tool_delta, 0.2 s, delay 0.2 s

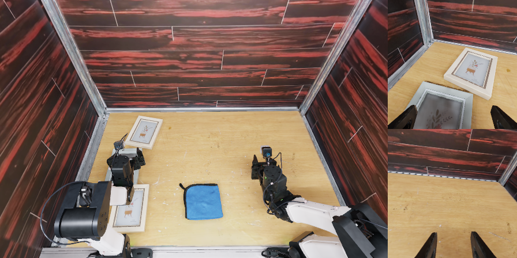R 276 751 464, 5 26 96, 99 -11 -3, 40. L -292 786 509, -22 31 92, 97 -5 25, 90. Camera 899, 0 77 63, 100 0 0

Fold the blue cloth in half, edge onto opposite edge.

R489447466494476495501
